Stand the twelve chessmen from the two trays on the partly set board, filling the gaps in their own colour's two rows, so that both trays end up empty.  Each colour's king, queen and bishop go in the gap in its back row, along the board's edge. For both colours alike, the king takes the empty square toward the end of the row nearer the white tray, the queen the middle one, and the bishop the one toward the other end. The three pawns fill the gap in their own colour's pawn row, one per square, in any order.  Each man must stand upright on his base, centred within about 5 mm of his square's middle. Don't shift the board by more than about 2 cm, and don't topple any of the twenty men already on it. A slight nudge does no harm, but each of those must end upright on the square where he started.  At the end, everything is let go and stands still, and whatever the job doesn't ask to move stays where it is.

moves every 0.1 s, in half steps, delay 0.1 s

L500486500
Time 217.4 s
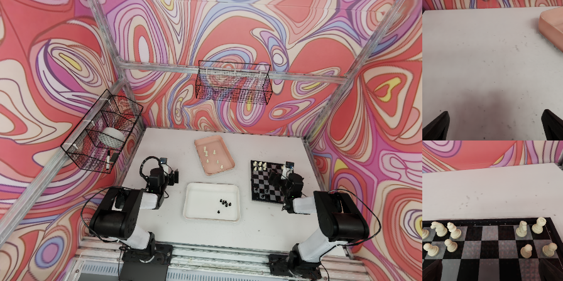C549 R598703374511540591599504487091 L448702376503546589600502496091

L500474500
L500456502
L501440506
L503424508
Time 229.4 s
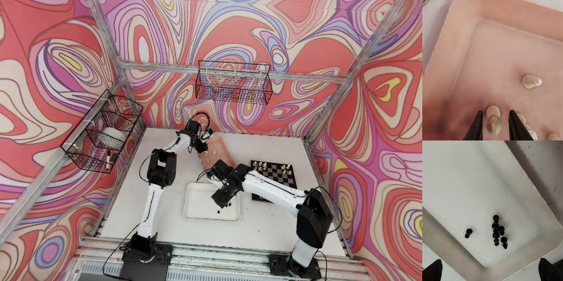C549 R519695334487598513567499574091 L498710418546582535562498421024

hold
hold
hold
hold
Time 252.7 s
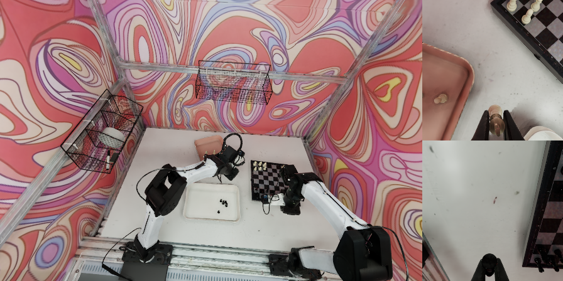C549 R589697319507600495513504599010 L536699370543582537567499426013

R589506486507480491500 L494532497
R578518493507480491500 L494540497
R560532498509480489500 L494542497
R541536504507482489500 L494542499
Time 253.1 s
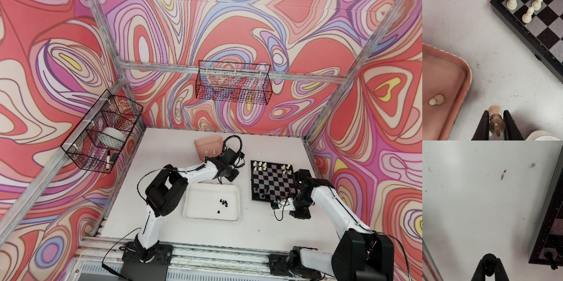C549 R599702315506600495508504600010 L536701370544581539568499426013

R529532509509488489500 L492546499
R521528514509492489500 L492548499
R519528512507496489500 L492550497496496504500
R519526512507498489500 L490556497497496506500
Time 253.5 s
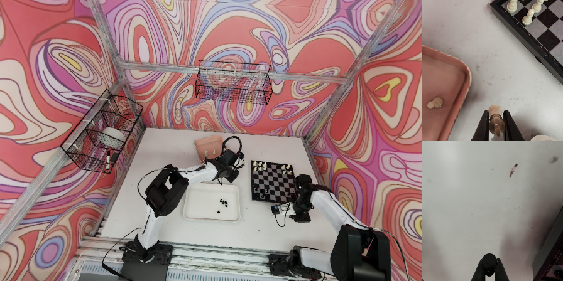C549 R601709315506600497502503600010 L537702370545580541568499426013

R519522512507500489500 L487558495495498507500
R519516510507500489500 L487558493495498507500
R519510510505500489500 L487552493495498507500
R519508508505500489500 L487550495495498507500
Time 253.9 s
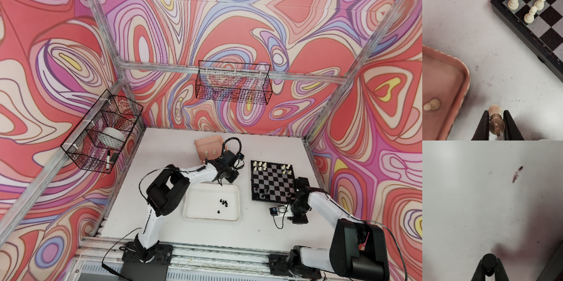C549 R601715315506600497502503600010 L537704370545579541568499427013

R519508508505500489500 L487550495495498507500
R519504506505500489500 L487550495495498507500
R518504504503500490500 L485550493495498509500
R519504506503500490500 L485552493495498509500
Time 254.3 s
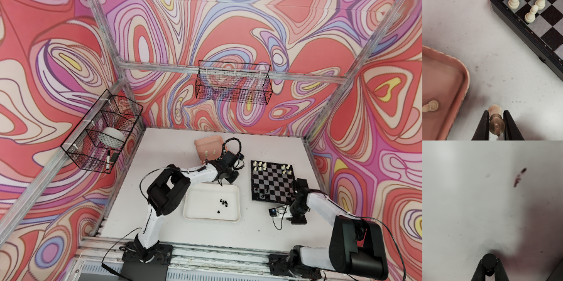C549 R601718316506600498501502600010 L537705370545579541568499427013

R518500504503500490500 L485550493495498509500
R518494504503500490500 L485548493495498507500
R518492502503500490500 L485546491495498507500
R518492502503502490500 L485546493495498507500
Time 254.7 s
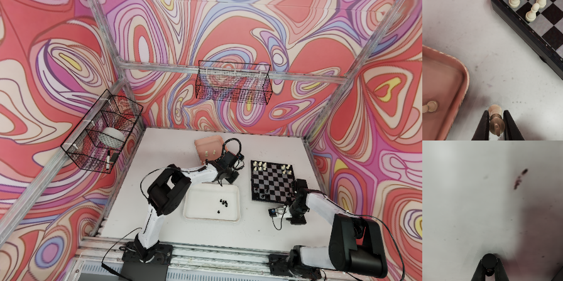C549 R601719316506600498501502600010 L537706370545579541568499427013

R518492504503502490500 L485544493495498507500
R518492504503502490500 L487536495497498506500
R518492502503502490500 L492524497
R518492504503502490500 L496506502
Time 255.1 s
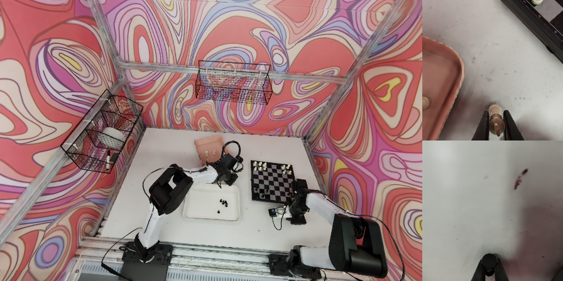C549 R601719316506600498501502600010 L536711369543581539568499427013

R518492504503502490500 L500498504
R518492502503502490500
R518492502503502490500
R518492504503502490500
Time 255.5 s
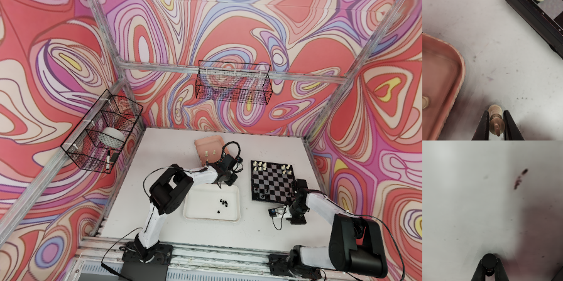C549 R601719316506600498501502600010 L535712369543581540568500427013

R518494504503502490500
R518496504503502490500
R518500502503502490500
R518502504503502490500
R518504502503502490500
R500500500500500500500
hold
R500498500
R502496500
R502494500
R502492500
R502490500
R502488500
R502486500
R502484502
R504482502
R504482502
R504482502
R504482502
R504482502
R507482505
R509484509
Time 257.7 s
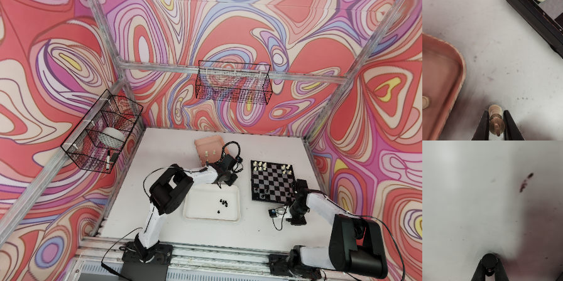C549 R600718315504600497501503600010 L535712369543581540569500427013

R507488509
R507494505
R506498501
R506500501
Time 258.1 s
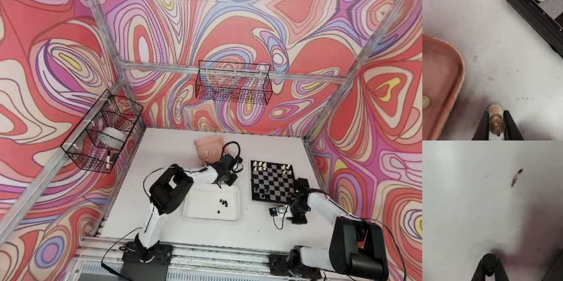C549 R601716316505600498501502600010 L535712369543581540569500427013

R504500502
R502500502500500498517 L500498500500500500514
R502500502500500498517 L500500500500500500509
R500500502500500500511 L500498500500500500505
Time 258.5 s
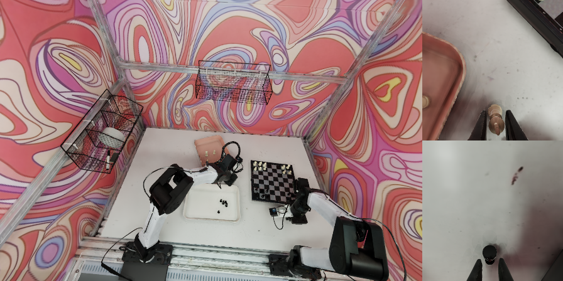C549 R601716316505600498501502600021 L535712369542581540569500427020

hold
hold
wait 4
R500490500 L500484500
R500476500 L502468500
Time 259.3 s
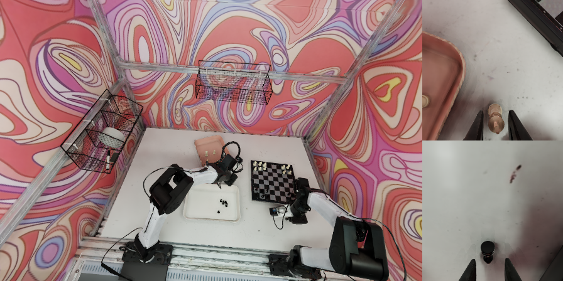C549 R601716316506600498501501600026 L535712369542582539569500427023

R500458498 L502448502
R500446496 L504428504
R499426490498506500500 L490404501504496496500
R499410486496514500500 L474384498505494493500
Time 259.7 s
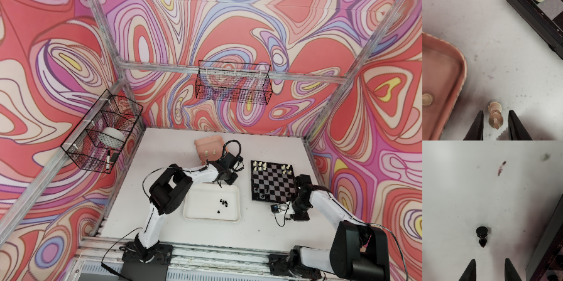C549 R602710318506600500501500600026 L535709369541583538569500427023

R496428482494524501500 L445392497507488491500
R496452476492530501500 L427412497509484491500
R495478470490534501500 L407444497507480493500
R496488476492542501500 L411476494506480495500
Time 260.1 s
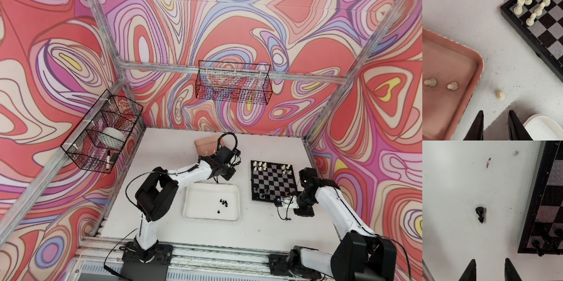C549 R602699318506600500510499599026 L529694368543580543572499431023

R497492486498550498500 L425484495508484495500
R497494492500556498500 L440482498509486493500
R499498494500558498500 L444474501511486491500
R500496496500560498500 L444470505513486491500
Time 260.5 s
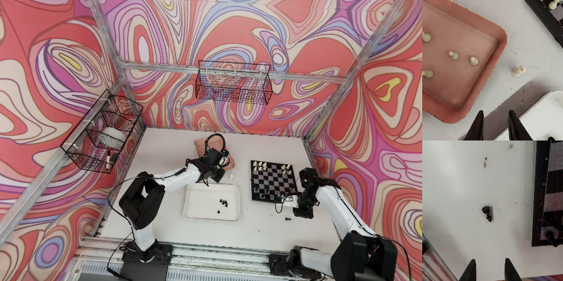C549 R602698316506600497532501595026 L516693366538580546577499437023

R500498496500560498500 L444470505513486491500
R498500498498560498500 L444474505513486491500
R498502496498560498500 L444476503511486491500
R498502498498558498500 L442476503511486493500
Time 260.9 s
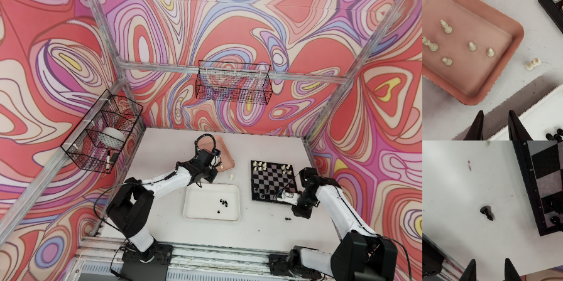C549 R602697315506600496556500583026 L507691366537577551582499442023

R498500498498560498500 L442476503511486493500
R498500498498560498500 L444476501513486493500
R498500498498560500500 L444480501513486493500
R498502496498560500500 L444480499511486493500
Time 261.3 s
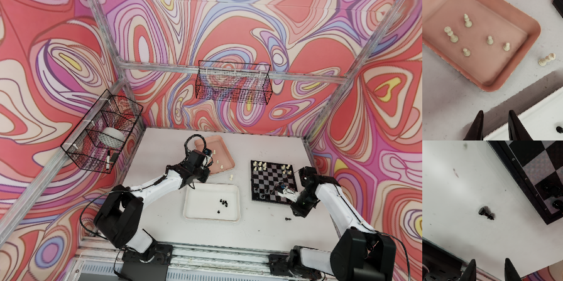C549 R602697315506600493576500565026 L498689366535575556585499448023

R498502498498560500500 L442480501511486493500
R498502498498560500500 L442480501512486495500
R498500498498560500500 L444482499514488495500
R496500498500560500500 L444484499512488495500
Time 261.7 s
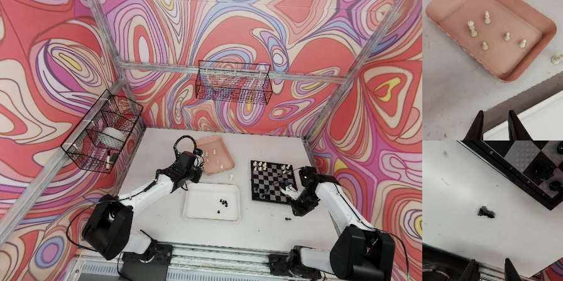C549 R602697314506599491590499543026 L488687366532573561589499455023

R496500500500562502500 L444486499512488495500
R494502501498562502500 L444486499512490495500
R494502501498560502500 L448488499512492495500
R492502501500544504500 L466490499512496497500
